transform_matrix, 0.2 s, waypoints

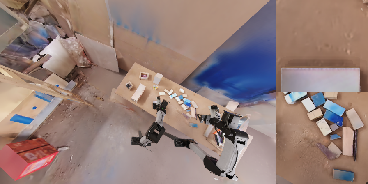R 272 -272 321, 46 0 -89, 1 -100 0, 92. L 407 55 25, 48 5 -88, 9 -100 -1, 78. Camera 215 279 1058, 31 1 -95, 4 -100 1
right matrix: 0.886 0.014 0.464 0.272 0.014 -1.000 0.002 -0.272 0.464 0.004 -0.886 0.321; gripper: 0.092
left matrix: 0.873 0.093 0.478 0.407 0.079 -0.996 0.050 0.055 0.481 -0.006 -0.877 0.025; gripper: 0.078

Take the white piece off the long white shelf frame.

right matrix: 0.869 -0.038 0.493 0.291 -0.033 -0.999 -0.020 -0.251 0.494 0.001 -0.870 0.304
left matrix: 0.877 0.093 0.471 0.403 0.075 -0.996 0.058 0.057 0.474 -0.015 -0.880 0.027; gripper: 0.092
